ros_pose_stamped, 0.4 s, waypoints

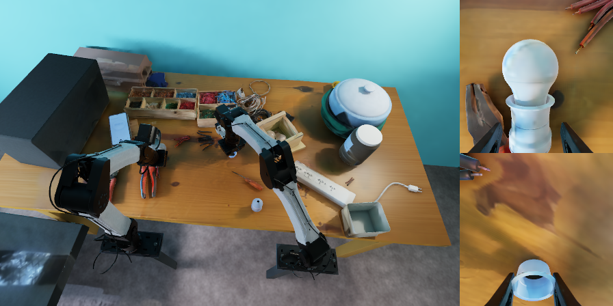R 404 -13 21, 1 1 -100, 60 -80 0, 40. L 330 291 30, 35 1 -94, 3 -100 0, 60. Camera -133 -33 935, 50 3 -86, 8 -100 2
right_pose: {position: {x: 0.4036, y: -0.0134, z: 0.0206}, orientation: {x: -0.949, y: -0.315, z: -0.005, w: 0.003}}
right_gripper: {position: 0.0400}
left_pose: {position: {x: 0.3298, y: 0.2907, z: 0.0296}, orientation: {x: -0.984, y: -0.016, z: -0.179, w: 0.003}}
left_gripper: {position: 0.0595}

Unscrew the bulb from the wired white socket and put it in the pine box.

right_pose: {position: {x: 0.4036, y: -0.0135, z: 0.0207}, orientation: {x: -0.949, y: -0.315, z: -0.005, w: 0.002}}
right_gripper: {position: 0.0337}
left_pose: {position: {x: 0.3256, y: 0.2907, z: 0.0247}, orientation: {x: -0.985, y: -0.017, z: -0.172, w: 0.003}}
left_gripper: {position: 0.0601}
